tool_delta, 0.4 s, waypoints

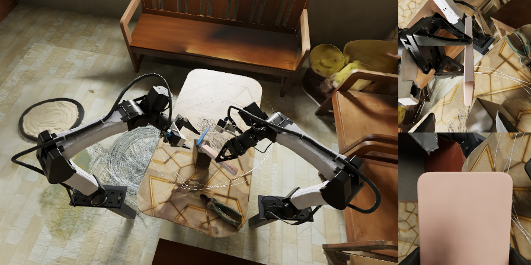R 95 734 298, -77 51 -38, 30 82 48, 79. L -9 694 348, 83 44 -34, -55 55 -63, 56. Camera 1241, 2 88 48, 100 -2 0

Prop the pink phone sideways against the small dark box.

R500499499500500500459 L500504547500500502499
